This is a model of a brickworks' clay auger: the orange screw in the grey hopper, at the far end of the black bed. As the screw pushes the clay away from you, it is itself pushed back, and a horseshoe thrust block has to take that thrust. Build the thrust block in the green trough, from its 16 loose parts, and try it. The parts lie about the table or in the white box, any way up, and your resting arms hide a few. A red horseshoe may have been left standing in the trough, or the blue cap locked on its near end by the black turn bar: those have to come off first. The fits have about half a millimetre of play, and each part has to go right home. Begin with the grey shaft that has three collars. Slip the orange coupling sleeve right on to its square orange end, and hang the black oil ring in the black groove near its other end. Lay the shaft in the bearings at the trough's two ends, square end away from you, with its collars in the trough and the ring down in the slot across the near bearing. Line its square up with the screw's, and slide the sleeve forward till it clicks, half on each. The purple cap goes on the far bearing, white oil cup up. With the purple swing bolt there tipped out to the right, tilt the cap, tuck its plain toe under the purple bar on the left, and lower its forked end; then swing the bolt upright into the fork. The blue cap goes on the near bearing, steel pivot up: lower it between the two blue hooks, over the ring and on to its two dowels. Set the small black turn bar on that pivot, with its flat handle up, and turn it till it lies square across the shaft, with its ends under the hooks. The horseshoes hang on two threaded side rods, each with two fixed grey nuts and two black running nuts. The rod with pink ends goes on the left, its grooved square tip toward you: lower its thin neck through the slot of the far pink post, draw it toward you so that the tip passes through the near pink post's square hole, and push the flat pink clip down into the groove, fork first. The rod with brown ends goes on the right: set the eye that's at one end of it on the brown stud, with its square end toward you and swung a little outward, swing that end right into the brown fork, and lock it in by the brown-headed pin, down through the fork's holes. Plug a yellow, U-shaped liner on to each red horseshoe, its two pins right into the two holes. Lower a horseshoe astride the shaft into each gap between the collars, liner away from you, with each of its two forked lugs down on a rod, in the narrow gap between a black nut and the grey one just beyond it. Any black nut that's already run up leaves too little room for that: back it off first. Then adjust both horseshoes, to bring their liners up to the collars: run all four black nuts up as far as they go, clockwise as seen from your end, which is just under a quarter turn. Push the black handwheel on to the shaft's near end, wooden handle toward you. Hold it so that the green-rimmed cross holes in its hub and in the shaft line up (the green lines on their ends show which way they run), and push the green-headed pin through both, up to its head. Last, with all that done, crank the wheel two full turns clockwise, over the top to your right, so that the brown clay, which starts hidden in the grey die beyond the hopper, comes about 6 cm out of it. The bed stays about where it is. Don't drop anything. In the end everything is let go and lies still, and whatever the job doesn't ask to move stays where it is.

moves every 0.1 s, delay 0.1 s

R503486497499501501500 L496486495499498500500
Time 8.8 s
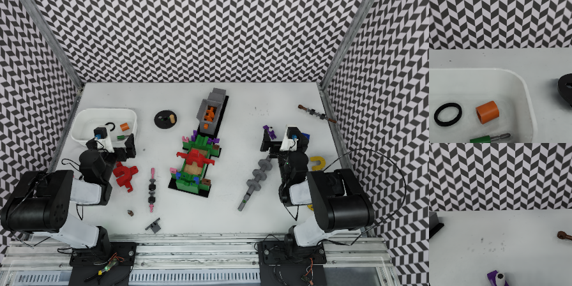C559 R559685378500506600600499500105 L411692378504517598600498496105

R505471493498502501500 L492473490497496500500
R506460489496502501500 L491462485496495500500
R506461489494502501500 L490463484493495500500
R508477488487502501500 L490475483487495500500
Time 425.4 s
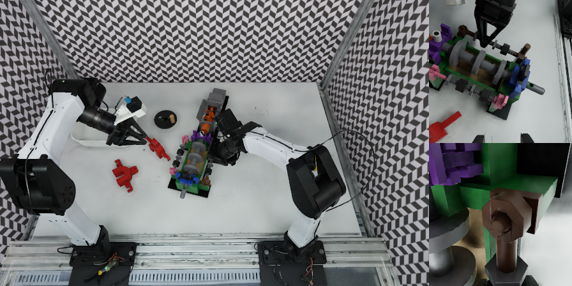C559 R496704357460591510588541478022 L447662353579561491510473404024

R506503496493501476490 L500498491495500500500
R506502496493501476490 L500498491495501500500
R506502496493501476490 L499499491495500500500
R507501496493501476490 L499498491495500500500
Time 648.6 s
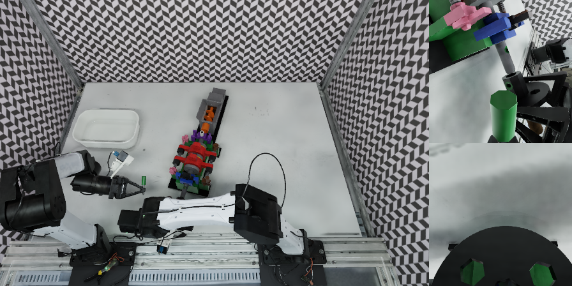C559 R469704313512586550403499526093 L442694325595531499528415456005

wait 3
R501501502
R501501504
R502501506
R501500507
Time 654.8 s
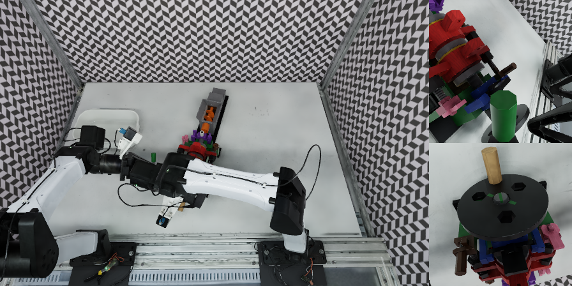C559 R477680324497595530411484543104 L454675339592536513534440428005

R512482494478512516500 L515482523520495502496
R512482494478512517500 L516483520521495502496
R511483494477512517500 L516483519522495502496
R511483494477512518500 L516484517523495502496
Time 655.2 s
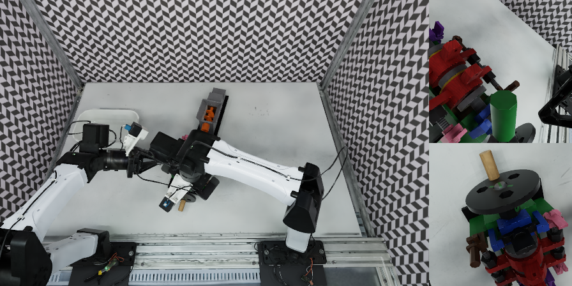C559 R481674326486598516420479556104 L459672341591536519536450421005

R509483495477512518500 L515485515524494502496
R508482494477511518500 L515486512524494501496
R505480494477511519500 L516486511525494501496
R505480493477511519500 L516487509525494500496
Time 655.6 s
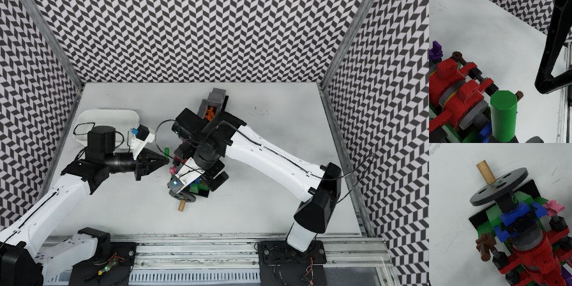C559 R485669329470596501432478570104 L465671339590535525537465414005

R504479493477511520500 L516487507526493500496
R501478494477510521500 L515489504527493500496
R498477495478510522500 L516488502528493499496
R495478495478510522500 L515489500527492499496
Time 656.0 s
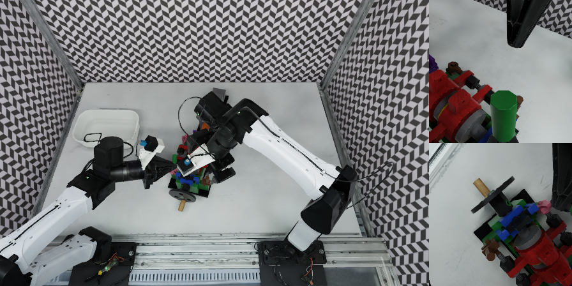C559 R489663331454588490445481582104 L470674335589533531538482409005

R493479494479510522500 L515490499527492498496
R491482494484507518500 L509486505523492497496
R489487494488504514500 L506487507519493497496
R488491495491503511500 L505487508516493496496
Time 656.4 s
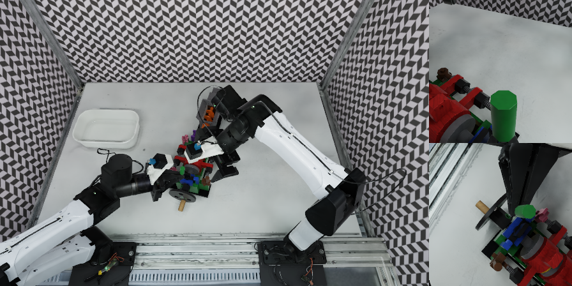C559 R489660330441579482455487588104 L474677331588531536539496408005

R489495497493502509500 L506489504514495496496
R491496498494503508500 L506490502512496496496
R492495499495502507500 L505487505511496496496
R493494499495502507500 L504485506511496495496
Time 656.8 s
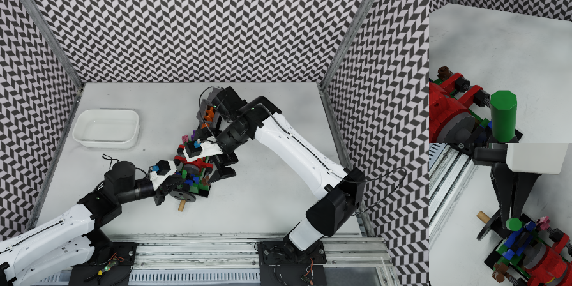C559 R488661330438576480458489590104 L476680328587532538540501408005

R493494500496502506500 L504485505511497495496
R493495499496502506500 L504487504510497495496
R493495499496502506500 L505486503510497495496
R494495498496501506500 L504484505510497495496
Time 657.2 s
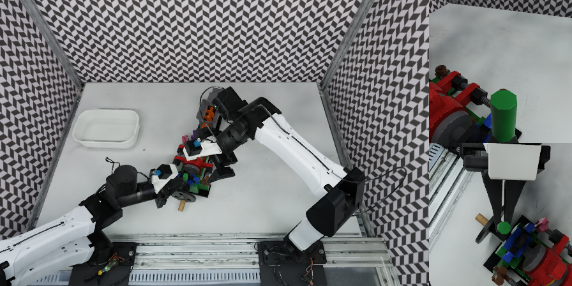C559 R487662331437575480459490591104 L477682327587532538539503408005

R494493498497501506500 L503482507509497495496
R495493498497500505500 L502480509509497494496
R495492498497500505500 L502480509508497494496
R496494498497500504500 L502480508508497494496
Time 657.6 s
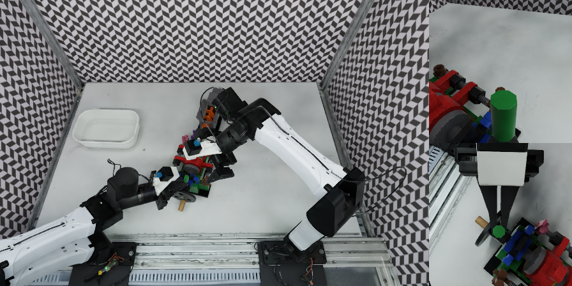C559 R487661330435573479460491591104 L477682327586532539540504408005

R497495499498500503500 L502481508508497494496
R498497500 L502482507507498495496
R499498500 L502486505506499496496
L502490503504499497496
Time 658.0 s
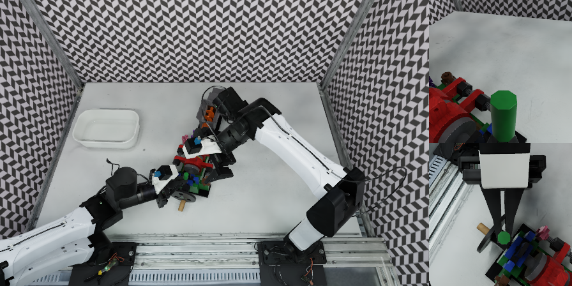C559 R486660330434571477460491591104 L477679328587527542542507409005

L502493502502500498496
L501496501
hold
hold
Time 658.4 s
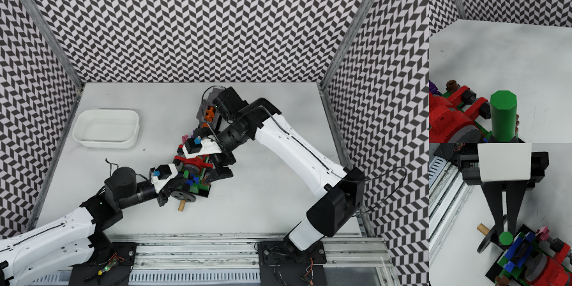C559 R486660330434571477460491591104 L477678329587525543542509410005

hold
R500500501501500500460
R500500501501500500460
R500500501501500500460
